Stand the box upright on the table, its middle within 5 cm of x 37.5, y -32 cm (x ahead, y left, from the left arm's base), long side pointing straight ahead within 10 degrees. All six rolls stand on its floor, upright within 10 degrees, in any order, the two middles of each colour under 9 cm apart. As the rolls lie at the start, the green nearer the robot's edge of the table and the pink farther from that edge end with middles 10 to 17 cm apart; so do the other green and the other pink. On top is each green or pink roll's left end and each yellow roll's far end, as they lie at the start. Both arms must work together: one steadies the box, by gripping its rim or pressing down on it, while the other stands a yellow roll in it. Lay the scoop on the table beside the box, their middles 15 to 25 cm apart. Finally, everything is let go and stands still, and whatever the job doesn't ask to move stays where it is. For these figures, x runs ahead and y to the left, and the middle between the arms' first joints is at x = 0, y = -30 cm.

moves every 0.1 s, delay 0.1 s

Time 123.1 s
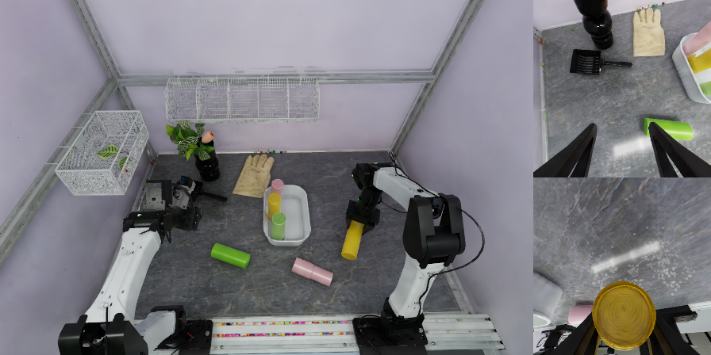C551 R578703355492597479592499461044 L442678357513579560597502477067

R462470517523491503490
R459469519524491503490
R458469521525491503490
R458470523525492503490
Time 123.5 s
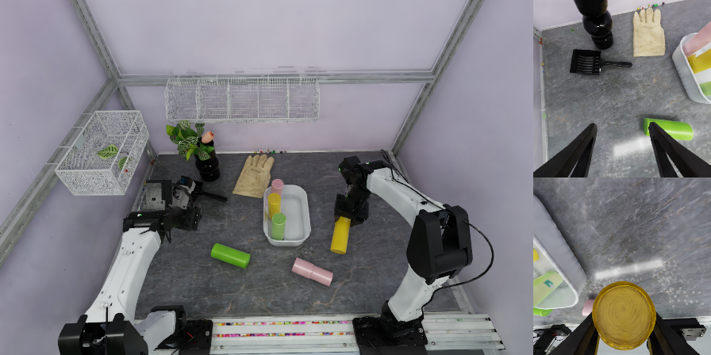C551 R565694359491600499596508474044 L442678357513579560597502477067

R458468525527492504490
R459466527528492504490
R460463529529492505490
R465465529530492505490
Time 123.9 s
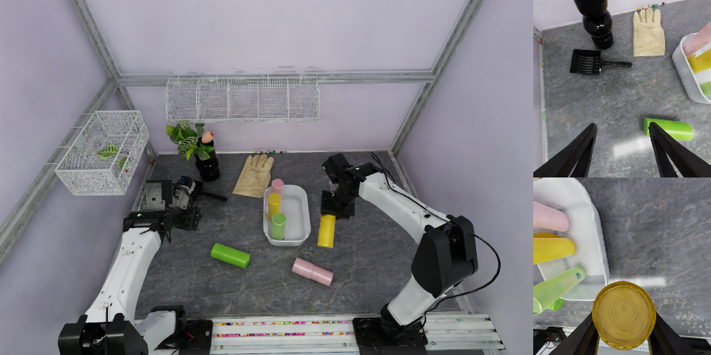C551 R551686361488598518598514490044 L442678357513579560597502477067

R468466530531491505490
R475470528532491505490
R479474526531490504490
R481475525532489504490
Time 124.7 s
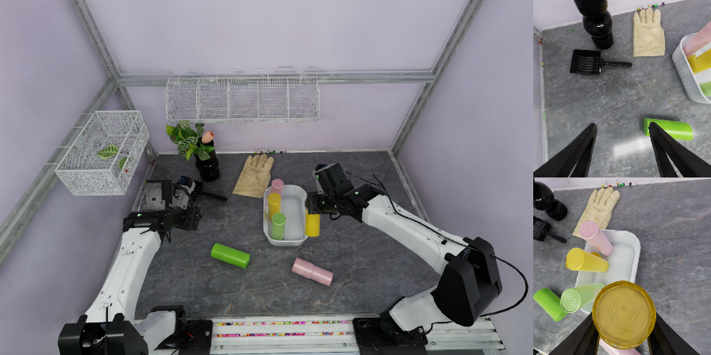C551 R538678367474580555596517520044 L442678357513579560597502477067

R476462527536487507490
R476459526537487507490
R476457525537487508490
R476456523537487509490
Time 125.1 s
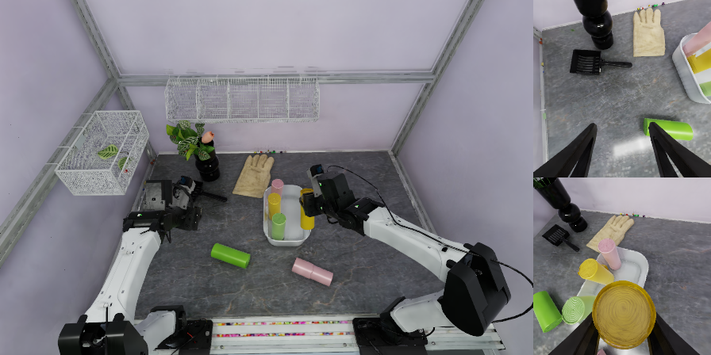C551 R534676371465564568592512536044 L442678357513579560597502477067

R476455521537486509490
R477461518534487509490
R479468516532488509490
R482481515528491510490
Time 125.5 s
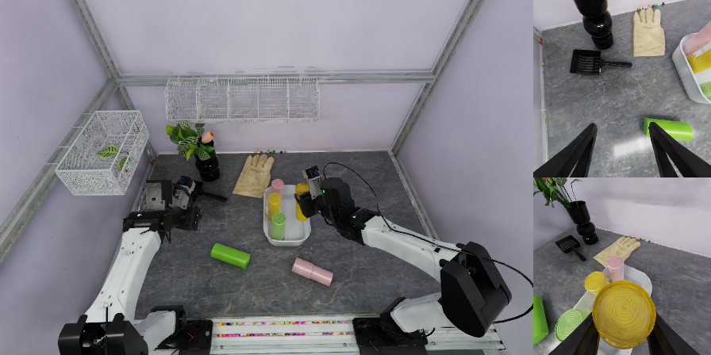C551 R529673375455547576587504549044 L442678357513579560597502477067

R485493514525493510490
R488503512521496510490
R490505511519497511490
R492504510517498510490
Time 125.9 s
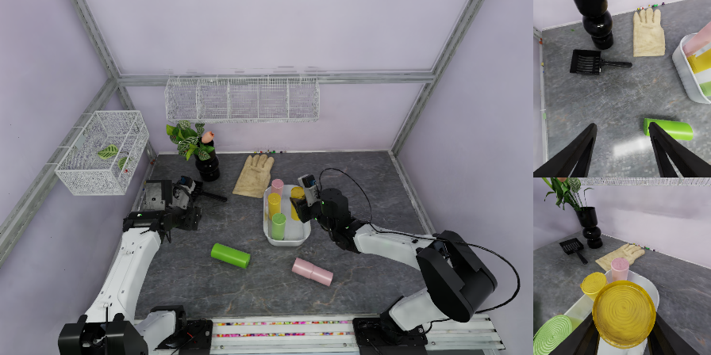C551 R526681376450537578584500554044 L442678357513579560597502477067

R494501509515498509490
R495496507513498508490
R496493506512498508490
R496492505510498507490
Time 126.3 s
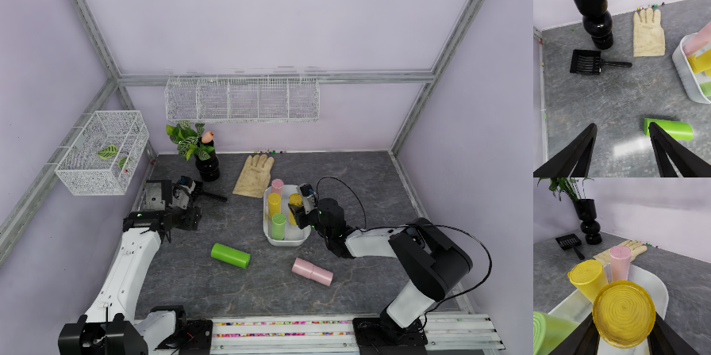C551 R526690377449533579584499555044 L442678357513579560597502477067

R497494504509499506490
R497494503508499505490
R498491503508499505490
R499491504508499505490
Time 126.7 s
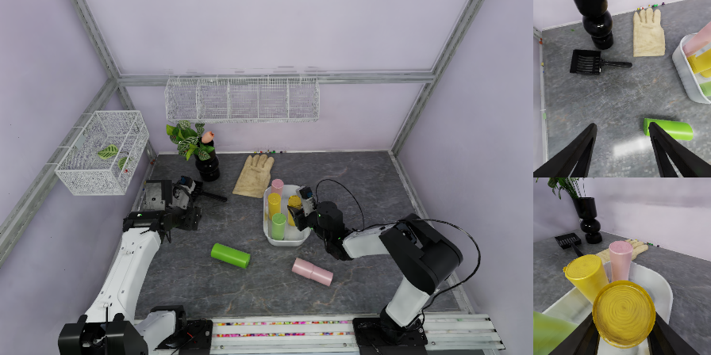C551 R525693377448532579584500555044 L442678357513579560597502477067

R499494503507499504490
R499497503506499504490
R499497502505499503490
R500499501504499503490
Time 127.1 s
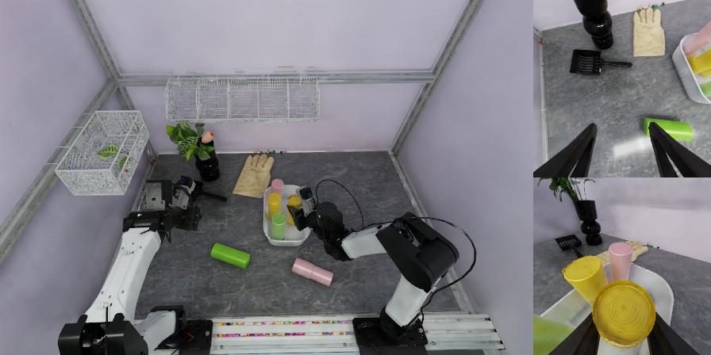C551 R525693378448530580584500555044 L442678357513579560597502477067

R500501500503499502490
R501501500503499502490
R501501500503499502490
R501500500503499502490
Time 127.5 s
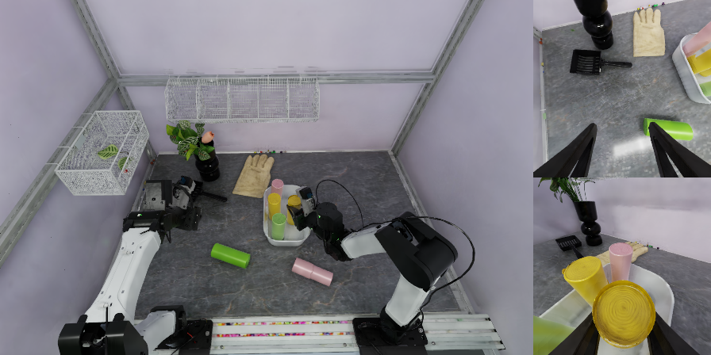C551 R525693378448529580584500555044 L442678357513579560597502477067

R500500500503499502490
R500501500503499502520
R500500500503499502520
R500500500502499501518
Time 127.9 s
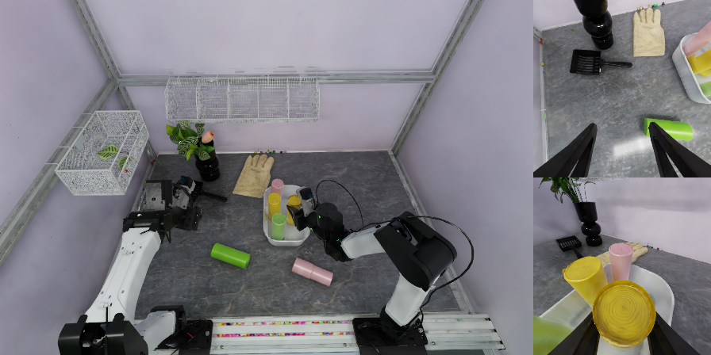C551 R525694378447529580583500555053 L442678357513579560597502477067

R500496501503499502500
R499493502503499502500
R500495502
R501498501
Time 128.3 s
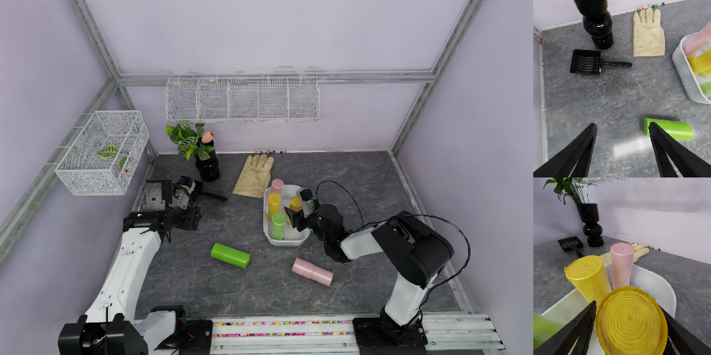C551 R525694377446527580583500556063 L442678357513579560597502477067

R501497499 L501501499499499499500
R502495498 L501502499498497498500
R504485495 L503505497495493497505
R506475492 L505508495492489496505
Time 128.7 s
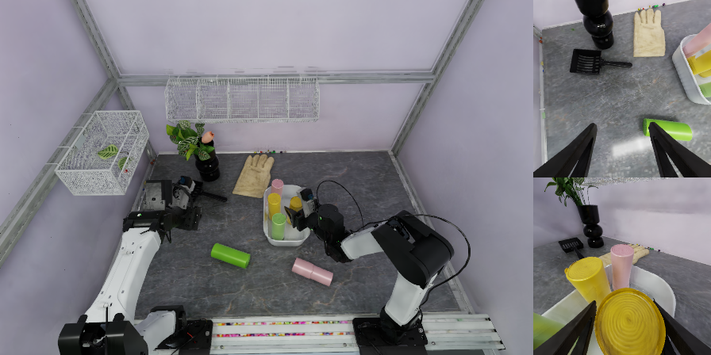C551 R525693377446526580583500556063 L442678357513579560598501478068

R509464489498501499500 L507513493489484495500
R511460487497502499500 L506516490486480494500
R513471486491504496500 L505518489485477493500
R514482486486506494500 L504519488484475493500
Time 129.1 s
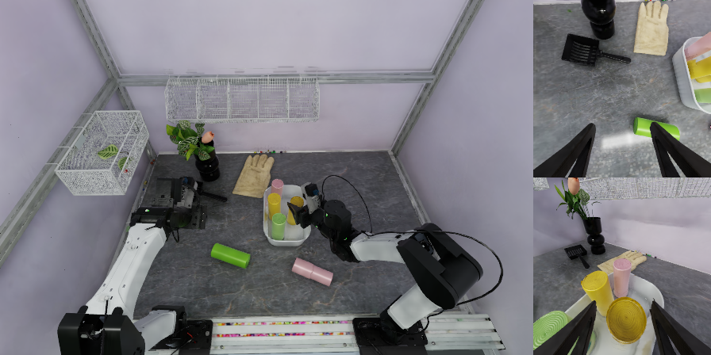C551 R527681374445524580583500556063 L446681356511584553599493491071

R514495488480508492500 L504519487484474493500
R517503489477511490500 L504519486483474493500
R518510488475513489500 L504518486483474493500
R519513485474513487500 L504518485483474493500
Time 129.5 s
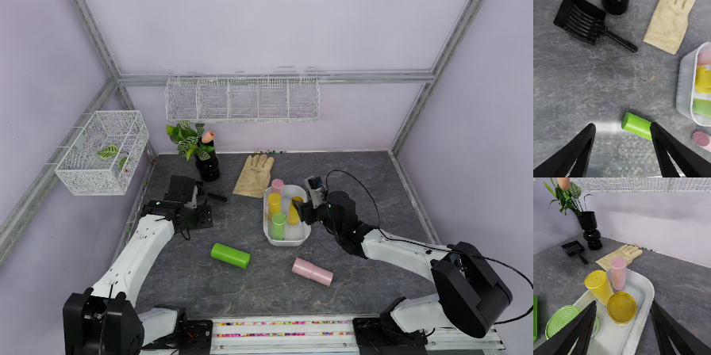C551 R530677372452539579586502551063 L449685354508590542598485514071

R522513484475514487500 L505518485483474494500
R525510483477515486500 L505519483483474494500
R533507482479514487500 L505519483483474494500
R540505481481513487500 L505518483482474494500
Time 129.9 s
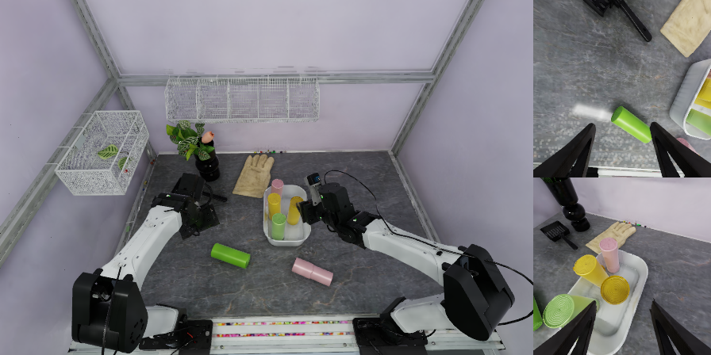C551 R535680370466560572591502541063 L452690351507595530590481539071

R548502481484511489500 L506517483483476494500
R554496482487510491500 L507516484484478494500
R548491485491507493500 L506514483486482495500
R544488486493504495500 L506512484486484495500
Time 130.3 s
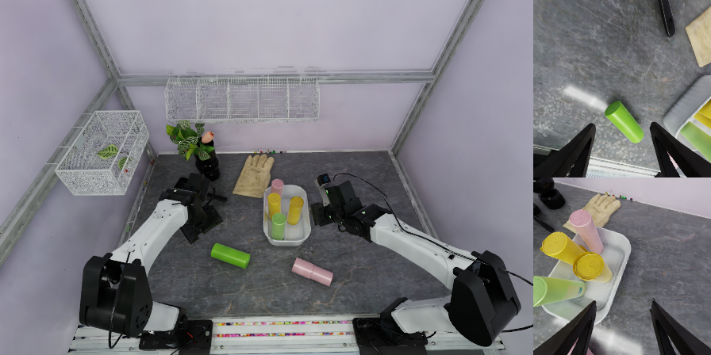C551 R548683366480574565595498532063 L454694349507598520577482561071

R542488486494501496500 L506512484486485495500
R544488486495500497500 L507512484486485495500
R544488485496499498500 L507513483486484495500
R541490483496498499500 L507513483485484495500
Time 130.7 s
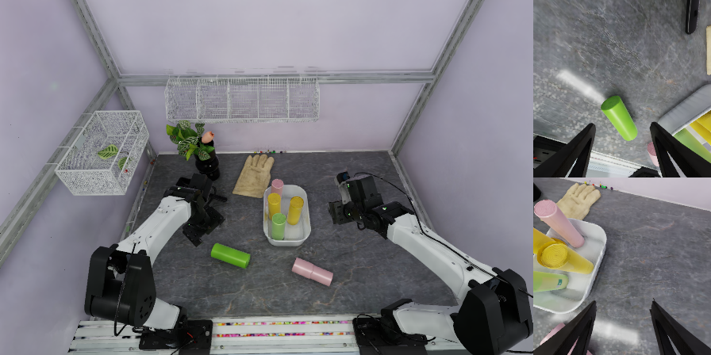C551 R563681365486577562597497526063 L456697348511599512566484573071

R536493483496497499500 L507512483486485496500
R524497483496496499500 L505510484488489497500
R518499484496496499500 L505509484488489497500
R515500484496496499500 L504510484488489497500
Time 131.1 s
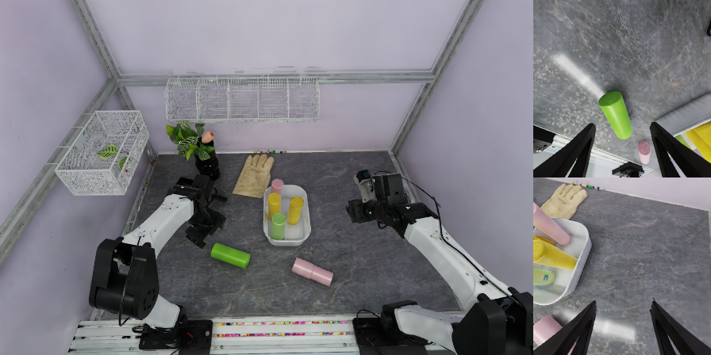C551 R575678364487578562597497524063 L458700346514599507555487583071

R515499485496497500500 L504511483487490497500
R514499486497497500500 L503510484488491498500
R510498486497497500500 L502509484489492498500
R504498487498497500500 L500507484490494499500
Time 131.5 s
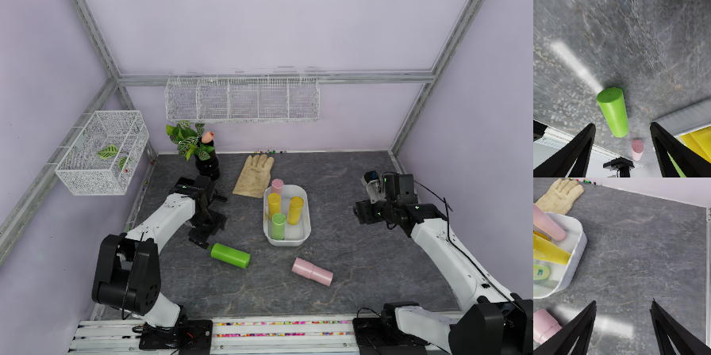C551 R581678363487579560597497525063 L460701345518598503547489588071

R503498488498498500500 L501508484490494499500
R504498488 L501509483489493499500
R507499488 L502511482487492499500
R506498488 L501511482488493499500
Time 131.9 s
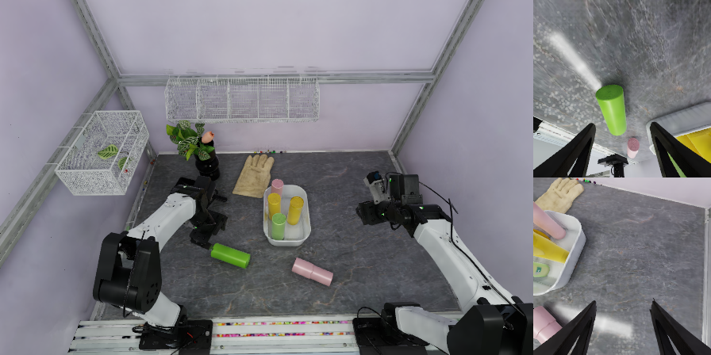C551 R583678362486579560597497526063 L461702345520598501541491591071

R502499489497499501500 L501510482488494499500
R499499489497498501500 L500509482489494499500
R499499490 L500508482490496500500
R499498491 L499508483491497500500
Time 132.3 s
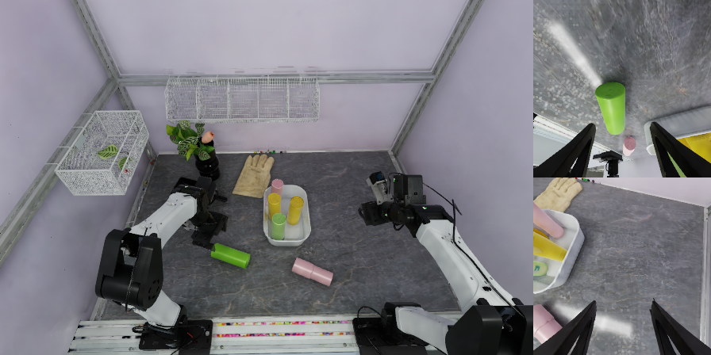C551 R584678362486579560596497526063 L462703344523597498536493593071

R499498491 L498508483491498501500
R499497492 L497508483491499501500
R499496495 L497508483491499501500
R499497498 L497507483492499501500
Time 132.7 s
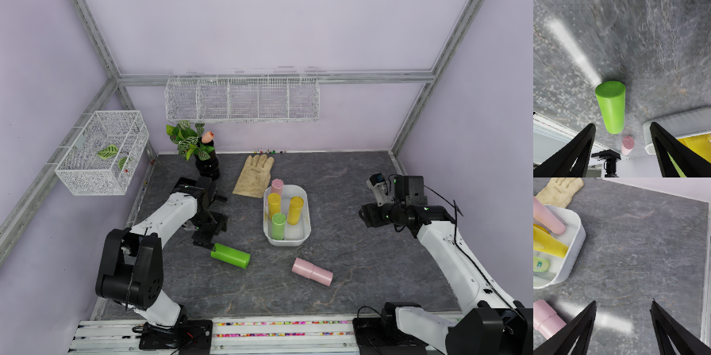C551 R584678360485580558596498527063 L463703344523597497534494594071

R500498500 L497506484493500501500
R500497502 L497505487494500501500
R500497502 L498503492496500501500
R500497502 L499502496
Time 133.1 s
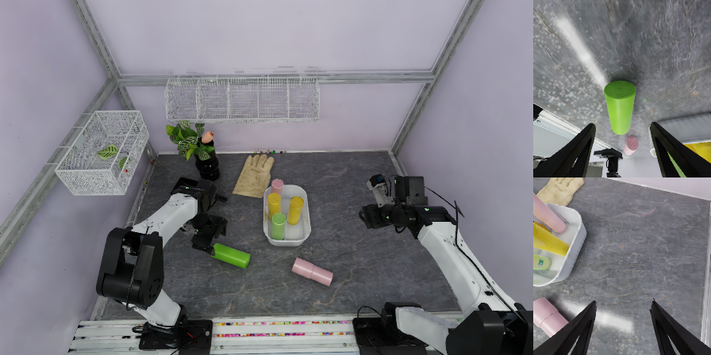C551 R584678359485581557596499527063 L462705341523597492534500594071

R500497502
R500498502
R500499502
hold
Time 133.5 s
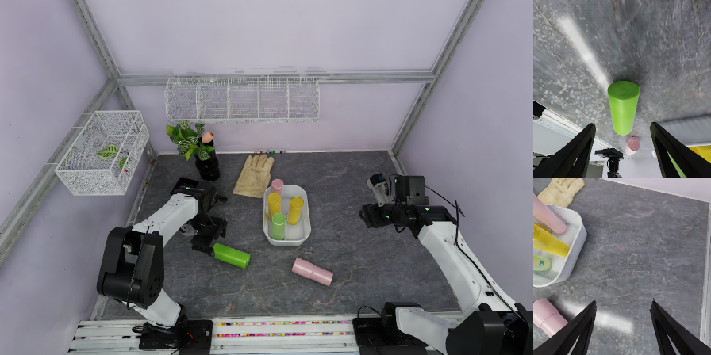C551 R584678359485580558596498527063 L462705340522597491534501594071

hold
L501505505502500500500
L503510509504500499500
L505522510505500499500
L507531512506500499500
L506533509505500499500
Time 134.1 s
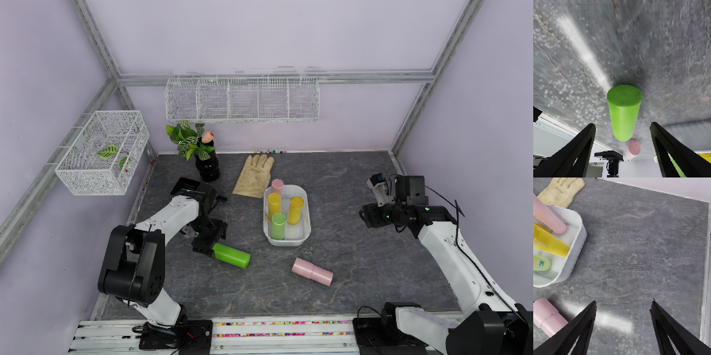C551 R584677359485580558596498527063 L462709339522597490533502594071

L507531508504500499500
L506520508504500499500
L505512507503500499500
L504505507503500499500
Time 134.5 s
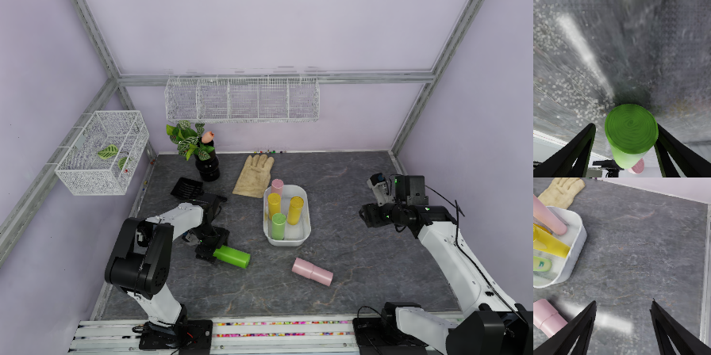C551 R584677360485580558596498527063 L462719338522597489533503594071

L503502505
L503501504
L503501504
L503500505502501500460
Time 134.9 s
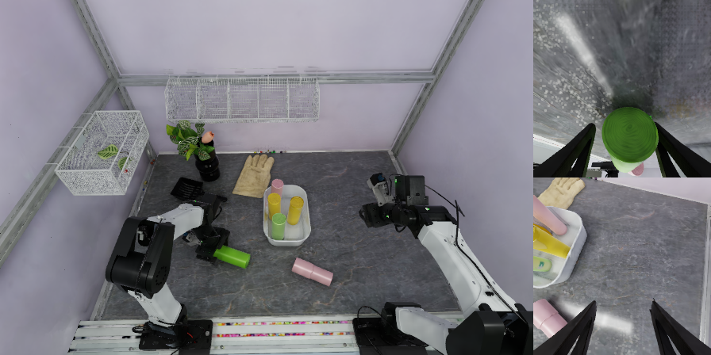C551 R584677360485580558596498527063 L462720338522597489533503594071

L503500505502501500460
L503500504502501500460
L502500504502500500460
L502500504501500500460
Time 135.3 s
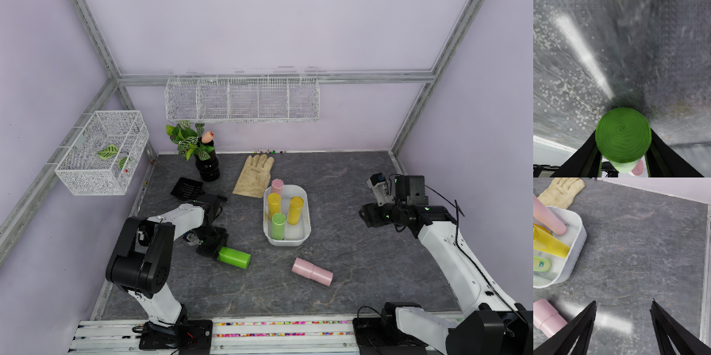C551 R584677360485580558596498527063 L463720339522597490533502594045

L501500503501500500460
L500493503
L500486503
L500470503
L500455502
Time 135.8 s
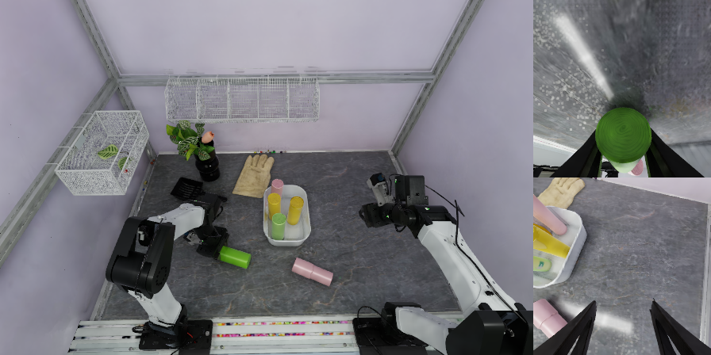C551 R584677360485580558596498527063 L463719339522597490533502594044

L499453499
L498457494
L497472489
L496483489497500501490
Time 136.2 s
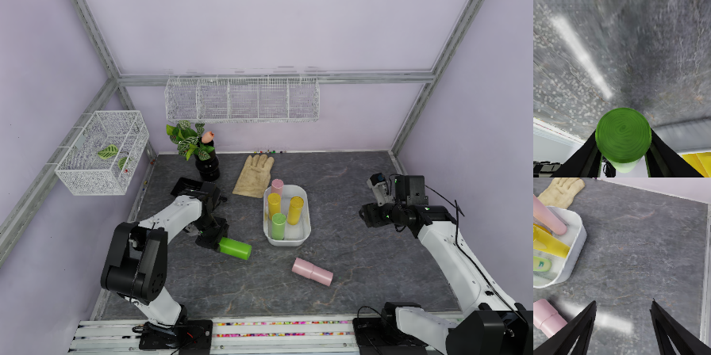C551 R584677360485580558596498527063 L464708342523597493533499594044

L497488491
L498489495
L498489497
L498489497
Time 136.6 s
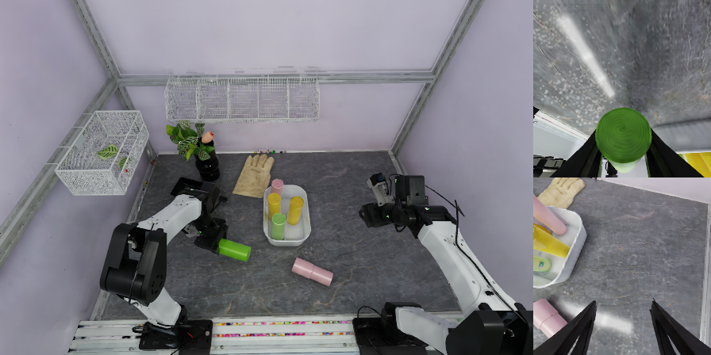C551 R584677360485580558596498527063 L464708340522597490533502594044

L499489498
L499492499
L499496500
hold
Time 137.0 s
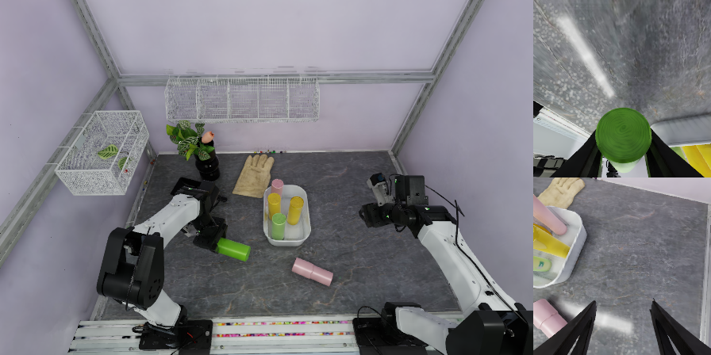C551 R584677360485580558596498527063 L463705340522597491533501594044

hold
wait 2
L505498502502501500490
L510495502504501501490
L522487505508503503490
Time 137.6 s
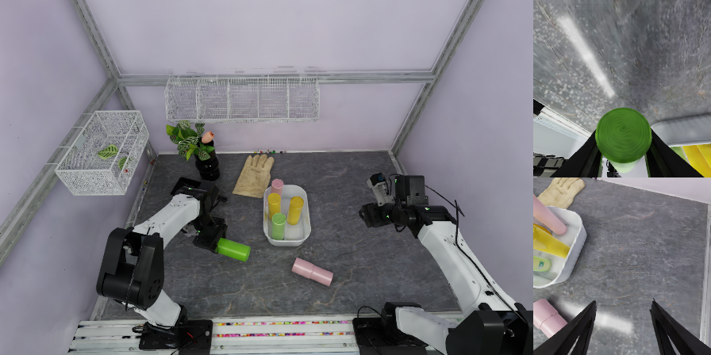C551 R584677360485580558596498527063 L464705339522597491534501594044

L532479508512503505490
L544470512517504507490
L549465513520503508490
L552463514522502509490
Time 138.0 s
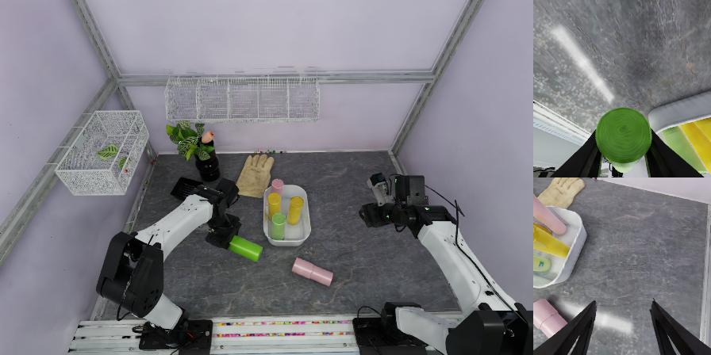C551 R584677360485580558596498527063 L476698340517599501543492590044

L551463514523501510490
L550463516523500512490
L549467517522500514490
L547471518522499515490
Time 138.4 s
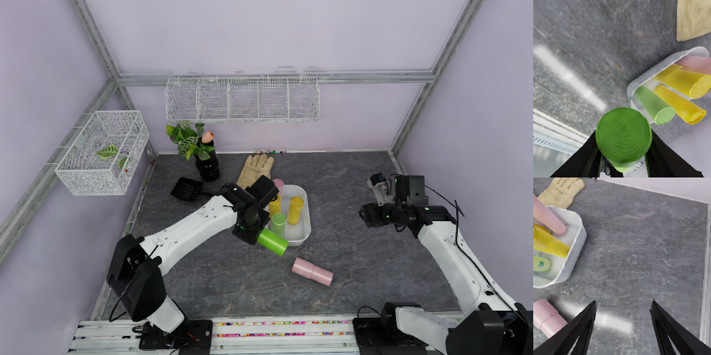C551 R584677360485580558596498527063 L497683343511597523553474581044

L544472518523500515490
L536477519523500517490
L529481520523501518490
L518491521522501521490
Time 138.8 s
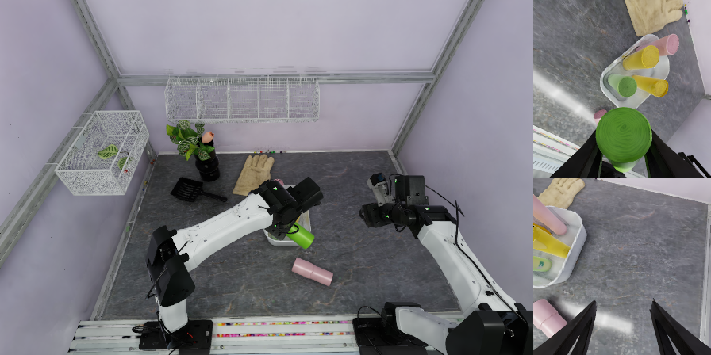C551 R584677360485580558596498527063 L515672346503590542561465571044

L510498521521502523490
L504503522520503524490
L502504523520504525490
L502504523520505526490
